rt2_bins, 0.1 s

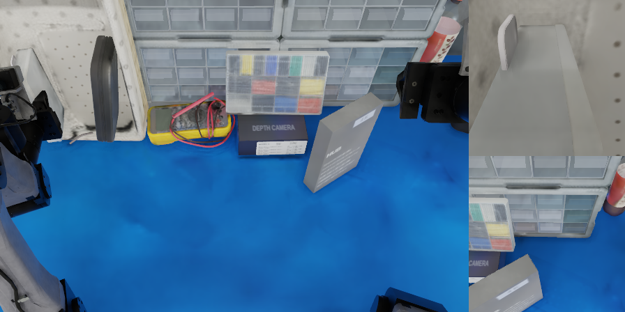R 273 -274 317, 84 1 -55, 0 -100 -1, 92. L 427 368 125, 98 14 -14, 15 -99 3, 26. Camera -126 3 704, 58 -1 -81, -1 -100 1

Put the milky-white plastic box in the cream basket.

0 128 128 128 128 128 128 0 128 128 126 127 129 128 120
